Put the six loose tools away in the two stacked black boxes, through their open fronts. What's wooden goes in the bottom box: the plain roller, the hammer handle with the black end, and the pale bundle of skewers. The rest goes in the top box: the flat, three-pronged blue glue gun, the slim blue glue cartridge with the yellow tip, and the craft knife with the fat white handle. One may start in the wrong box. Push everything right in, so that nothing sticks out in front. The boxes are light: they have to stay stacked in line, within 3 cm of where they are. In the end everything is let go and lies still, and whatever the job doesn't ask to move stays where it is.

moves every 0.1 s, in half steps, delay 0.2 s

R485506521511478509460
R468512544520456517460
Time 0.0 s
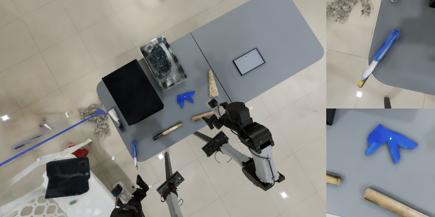C587 R564663256468588535574501567095 L461663165468588535574501567095

R479542569526440520477
R487560585527430521500
R497586596524424519500
R496600602522418518500
R492610597518414517500
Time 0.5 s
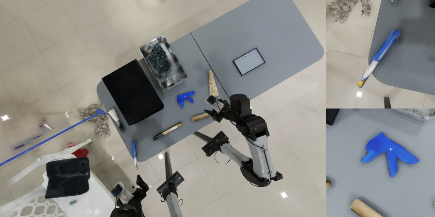C587 R566673265456584531559501581055 L461663165468588535574501567095

R493614588514414520500
R496610574510414522500
R503598567508418526500
R509584563509422528500
R513580556507428527500
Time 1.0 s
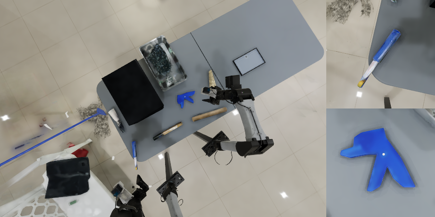C587 R569701284442581506518505598055 L461663165468588535574501567095

R510570547505442524500
R507562536501458522500
R499528509497474517500
R493502492494486515500
R493486480491492511500
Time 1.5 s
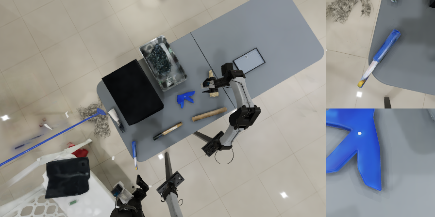C587 R574720300436576489482499598055 L461663165468588535574501567095

R492484482491496511500
R493486484489498510500
R493490484489500510500
R494492487489500507500
R495500488491502504500
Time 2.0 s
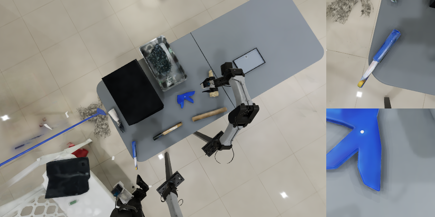C587 R573720300434574487477497597055 L461663165468588535574501567095

R498502492494502503500
R500502496
R500504496
R502504497
R500506496
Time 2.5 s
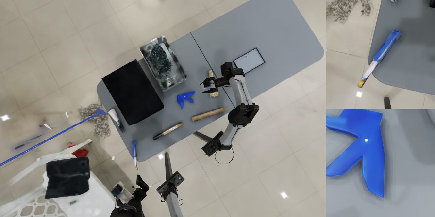C587 R573719299432571484478500597055 L461663165468588535574501567095

R501504498
hold
hold
hold
R479510509505500512500
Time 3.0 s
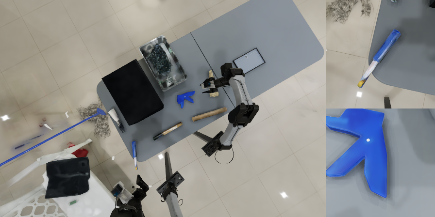C587 R573720298432571484478501597055 L461663165468588535574501567095

R459520515511500525500
R440544504508500535500
R429562498504498537500
R427576490501496531500
R428580488499494525500
R442566489502496517500
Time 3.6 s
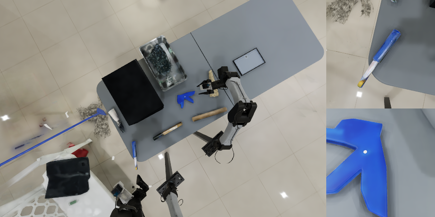C587 R566729296421559483479500598055 L461663165468588535574501567095

R456552495503498511500
R470536499503498506500
R478528501502498504500
R484526500
R487526499
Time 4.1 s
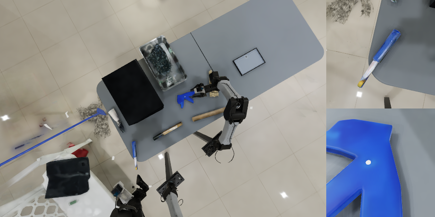C587 R559738293417553480478501598055 L461663165468588535574501567095

R489526498502496497460
R490526497503496495460
R492526498503496495463
R492526498503496495469
R495524497504496493469
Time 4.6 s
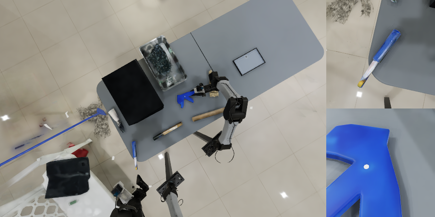C587 R558738294416550481479502598031 L461663165468588535574501567095

R493526496504496493469
R497516498504494493490
R499506497504494493490
R499506497504494493490
R499506497502494492490
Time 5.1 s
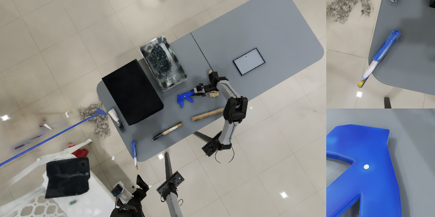C587 R558738294415550481479501598032 L461663165468588535574501567095

R499506497502494492490
R499506497502494492490
R499506497502496492490
R499506497502496492490
R499506497504496493490
R499506497503496495490
R502496508508502486490
R503488518515506479490
R502466492515520462490
R505444468514530448490
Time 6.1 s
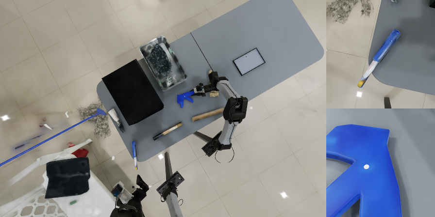C587 R558738294416550482480502598032 L461663165468588535574501567095

R505430431508542435490
R505424420505552431490
R499426414503558439490
R493428413502560445490
R484432421503562460490
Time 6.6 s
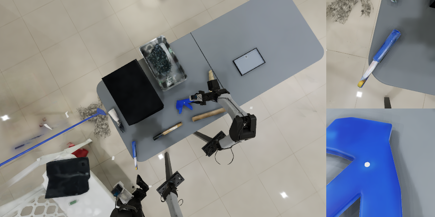C587 R556730277436577493495505600032 L461663165468588535574501567095

R477432424504562470490
R465430429505562487490
R454422436511564502490
R438412443517564522490
R427404451524566537490
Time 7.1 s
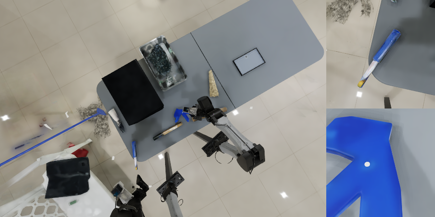C587 R551721255461592507522502598032 L461663165468588535574501567095

R420398463534568552490
R418392473542570564490
R415388478541570568490
R410382480542570571490
R407382490540570570490
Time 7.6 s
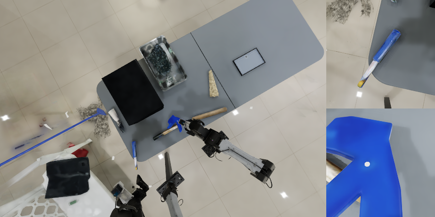C587 R540714236457586529547494588032 L461663165468588535574501567095

R409382498540572567490
R412388509535574562490
R408382511535572560490
R397378510528560560490
R399386506521548556490
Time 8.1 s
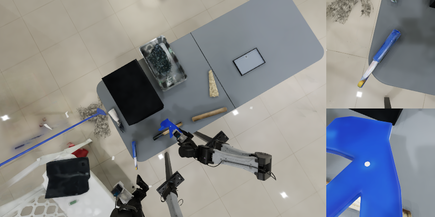C587 R526709225457570557569485571032 L461663165468588535574501567095

R436404514515536546490
R467420520513526538490
R491428523511520532490
R491430523511516529490
R489432519509514528490
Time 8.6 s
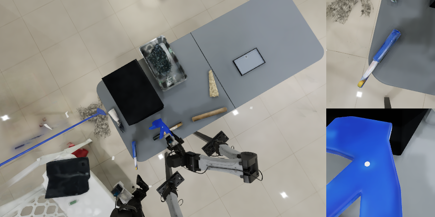C587 R512702223460560570582489557032 L461663165468588535574501567095

R487432518509512528490
R488436516507510527490
R488442512505508524490
R491456508503506518490
R493476505501504510490
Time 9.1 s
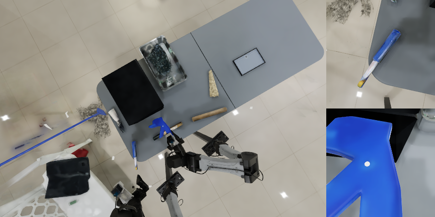C587 R512698224459555573584493553032 L461663165468588535574501567095

R498498503
R500510500
R501510498
R501510498
R501510498
R501510498
R499510497
R501510498
R501510498
R501510498
R499510497
R499508497
R501508498
R501508498
R501508498
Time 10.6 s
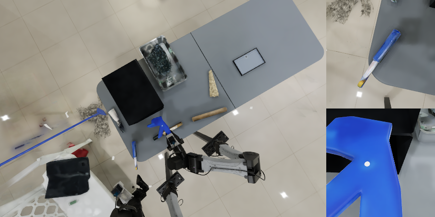C587 R511693225457551574586498551032 L461663165468588535574501567095

R501506498
R502506501
R502504501
R503502499
hold
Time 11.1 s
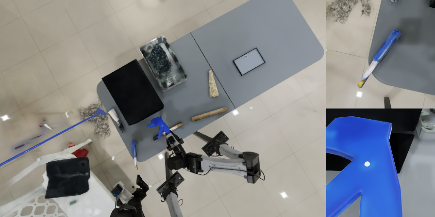C587 R510693225457551574586498551032 L461663165468588535574501567095

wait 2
R473492514506500510490
R445484526511500520490
R418498542514504520490
R402508554516508516490
R404522562509502505490
R405518567500496500490
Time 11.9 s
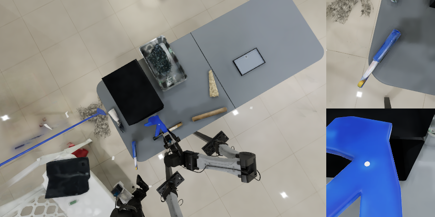C587 R504697228456549576586498551032 L461663165468588535574501567095

R437490581490494501490
R464486593481490496490
R490484589482490494490
R499482578484492495490
R498492552489494496490
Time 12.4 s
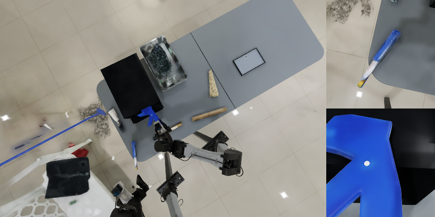C587 R494703244459553575587496550032 L461663165468588535574501567095

R495498532492494498490
R492500514495494497490
R490500506497494498490
R489500503497494498490
R490500501498494499490
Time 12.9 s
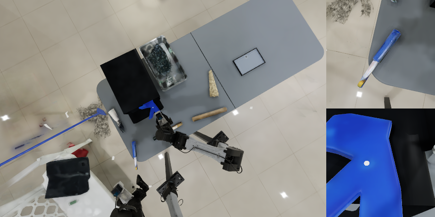C587 R495702254460557572587498550032 L461663165468588535574501567095

R490500501498494499524
R490500501499494497524
R490500501498496499522
R493502500
R498506499
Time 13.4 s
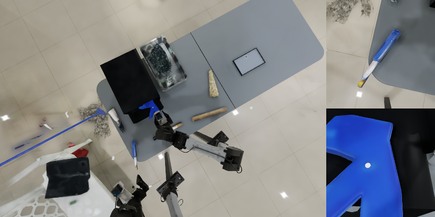C587 R495701254459557571586498551054 L461663165468588535574501567095

R501506498
R493482505511502513515
R483460513525504528515
R488460509535504535508
R501466503540506535500
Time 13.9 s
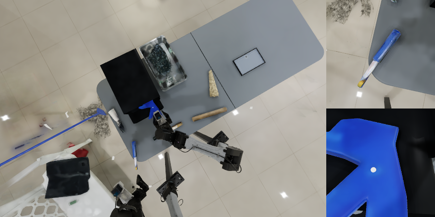C587 R493700255456554572585500552068 L461663165468588535574501567095

R509466496541506533500
R508456491543504534500
R509448489543504537500
R511450490541506538500
R513468489536504530500
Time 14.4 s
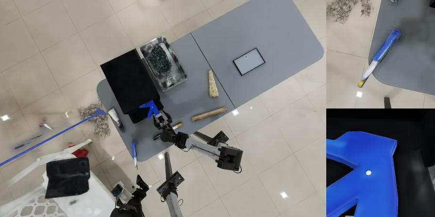C587 R494702255451534580585500552068 L461663165468588535574501567095

R513488489532504521500
R514506487524504510487
R514516487519502504487
R512506488511502504492
R511498490507502504500
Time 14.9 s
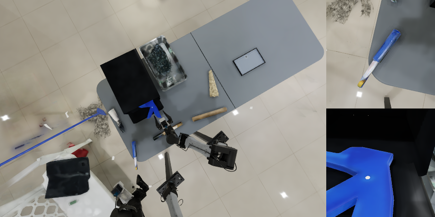C587 R495702254449514585585499552060 L461663165468588535574501567095

R508492491504502505500
R508496491
R509498489
R509500489
R508502491
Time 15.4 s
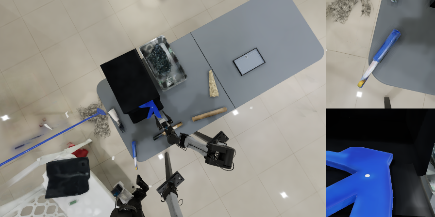C587 R495702254449511585585497552056 L461663165468588535574501567095

R506500497
R504498500
hold
hold
hold
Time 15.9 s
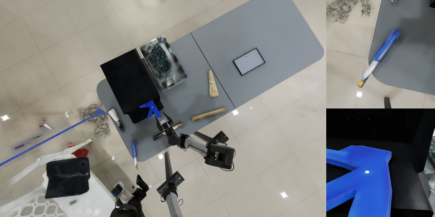C587 R496702253449510585586498551056 L461663165468588535574501567095

hold
R506500501500512500500
R513502501499524497500
R501500494500522500500
R484498488499516502500
R483502493499508502500
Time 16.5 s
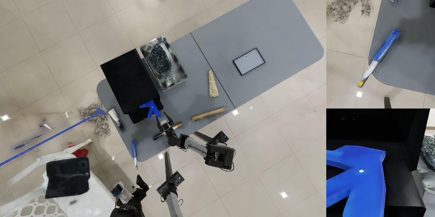C587 R498702252454509588588497547056 L461663165468588535574501567095

R489508498
R496510502497504498495
R494510503497502498495
R494510503497502498490
R492508502498502499490
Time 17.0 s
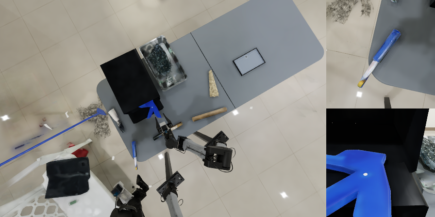C587 R496701251457508590590498543053 L461663165468588535574501567095

R492506502498502499490
R495504501498500499490
R498502499498500499490
R500500500500500500490
R500498500500500500490
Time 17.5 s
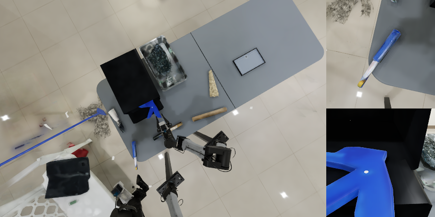C587 R495702251458510590591498542033 L461663165468588535574501567095

R500496500500500500490
R500496500500500500490
R500496500500500500495
R500498500500500500495
R500490500500498496495
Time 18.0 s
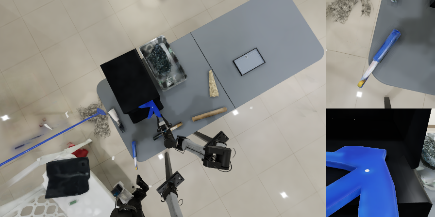C587 R495702251458510590591498542027 L461663165468588535574501567095

R498484499499498490505
R493462505500496493500
R487442514501496498500
R478442529502494504500
R470442540501494510500
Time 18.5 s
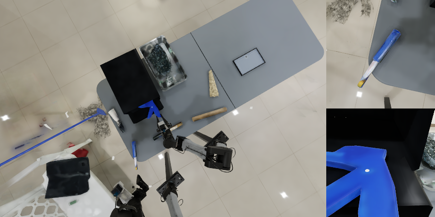C587 R495701251459513590590494542027 L461663165468588535574501567095

R469448558502496513500
R467458564504498514500
R463474564505496512500
R461488563503496506500
R461488563503496506500
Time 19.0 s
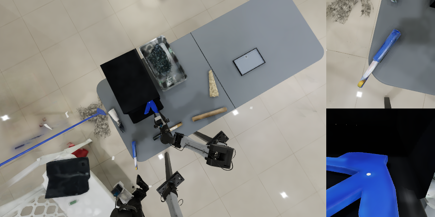C587 R490697261458513590590495543027 L461663165468588535574501567095

R463488564503496506500
R464490565503496506500
R466492566503496506500
R470492559504498505500
R478498554
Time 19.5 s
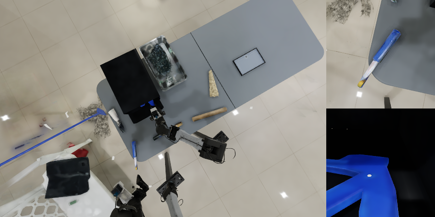C587 R483697273458512590590497542027 L461663165468588535574501567095

R488500537
R492500521
R496500511
R497500510
R497500510
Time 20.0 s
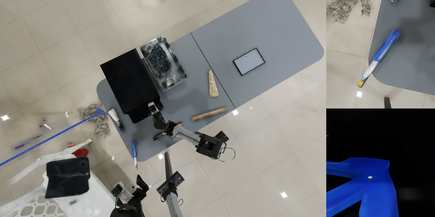C587 R481697278458512590591498542027 L461663165468588535574501567095

R497500510
R498500508
R499500506
R500502504
hold
hold
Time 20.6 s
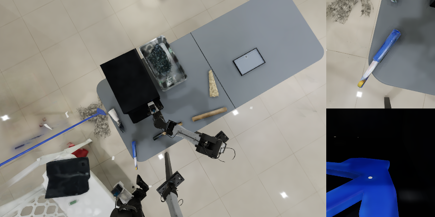C587 R480697279457511590590497543027 L461663165468588535574501567095

hold
hold
hold
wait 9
R502502501500502500514
R502502501500502500512
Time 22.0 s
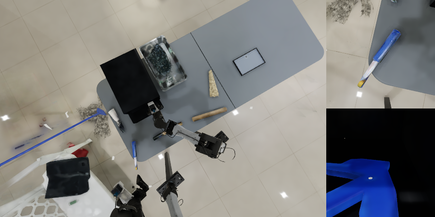C587 R480697279457510590590498543027 L461663165468588535574501567095

R503502499500502500508
R500502496
R499502495
R499502495
R511498481500502500500
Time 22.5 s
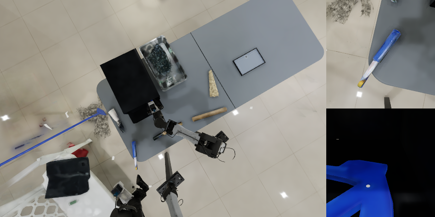C587 R480697280458510590590498543038 L461663165468588535574501567095

R526496467500506500500
R539484437500502500500
R544474408
R552464407499488497500
R557452422501484503500
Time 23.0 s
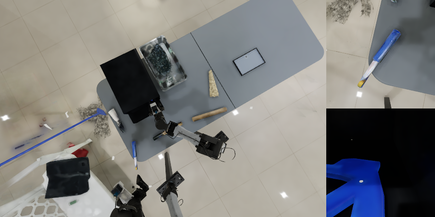C587 R485696274460509591592498540038 L461663165468588535574501567095

R577444466502486504512
R585436496503488506512
R565432519504492509507
R544432532505496512500
R515448518503496511500
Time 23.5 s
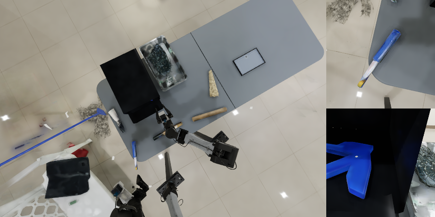C587 R500692267457512589590494544049 L461663165468588535574501567095

R502466501502492508500
R498468492503492506500
R498466492502492508500
R498466492502494508500
R500466493502494508500
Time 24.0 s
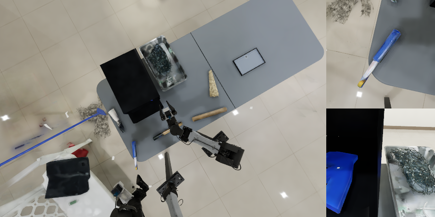C587 R502690270457511590590495543049 L461663165468588535574501567095

R500468493502496508500
R500476496501496505500
R499490497
hold
R500506500
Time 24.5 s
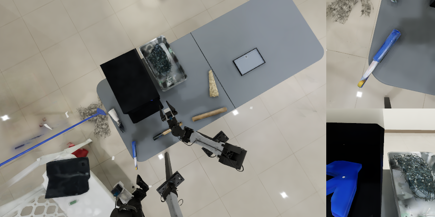C587 R501685270455508589589498545049 L461663165468588535574501567095

R502506501
R502506501
R502506501
R502504501
R502504501
R502504501
R502504501
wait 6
R491502511
R480502523500496500500
R471502541
R463500552
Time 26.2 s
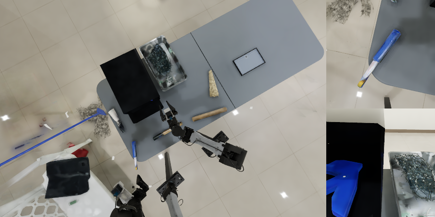C587 R502686270454509589589498546050 L461663165468588535574501567095

R458498556
R457498554
R462498550501498498500
R467500545501500498500
R477500528
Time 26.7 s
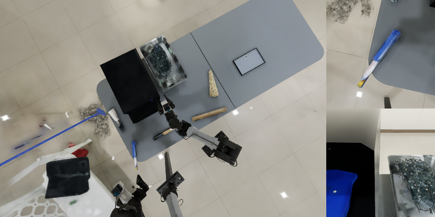C587 R497686281455509589589499546050 L461663165468588535574501567095

R482502515
R485502505501498498494
R486500504501498498494
R486500504501498498488
R486500504501498498488
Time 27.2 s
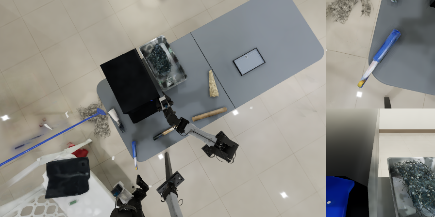C587 R496686285455509589589499545045 L461663165468588535574501567095

R489500503503500499488
R493500500500500500488
R496500500500500500488
R498496499502500501488
R498496499502500501488
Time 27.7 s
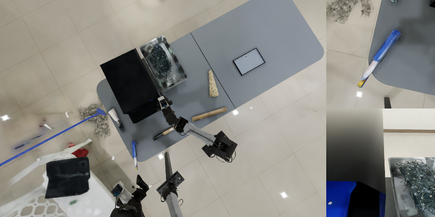C587 R494687285455509589589498546025 L461663165468588535574501567095

R498498499502500501490
R498498499501500503492
R500498500501500503494
R502498501501500503495
hold
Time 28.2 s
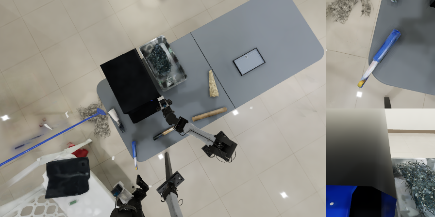C587 R494686285454509588589498546004 L461663165468588535574501567095

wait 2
R504496489501500498504
R509494480
R514492471501498498500
R520490461
R522490450501496498500
R520488447501494498500
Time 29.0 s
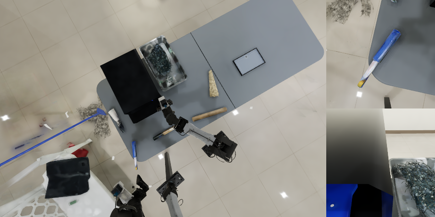C587 R495686285454508589589500546003 L461663165468588535574501567095

R517490447501494498500
R515490446501492498500
R514494448501492498500
R511498449500492496500
R508498463500494496500
